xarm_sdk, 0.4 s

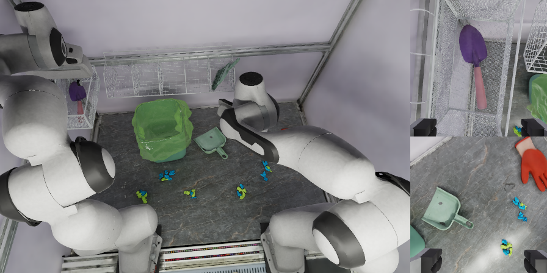R 374 -123 305, -2 -2 -100, -55 -84 2, 75. L 485 515 462, -7 13 -99, 15 -98 -14, 75. Camera -122 32 1146, 48 -1 -88, -3 -100 0
right.set_servo_cartesian([373.7, -123.2, 305.0, 178.8, 0.3, -33.1])
right.set_gripper_position(819)
left.set_servo_cartesian([485.3, 514.6, 462.0, -172.1, 2.9, 9.3])
left.set_gripper_position(822)

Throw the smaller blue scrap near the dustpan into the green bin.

right.set_servo_cartesian([369.7, -128.4, 302.0, 179.6, 0.0, -33.8])
right.set_gripper_position(846)
left.set_servo_cartesian([485.3, 514.4, 462.1, -172.1, 2.9, 9.2])
left.set_gripper_position(850)
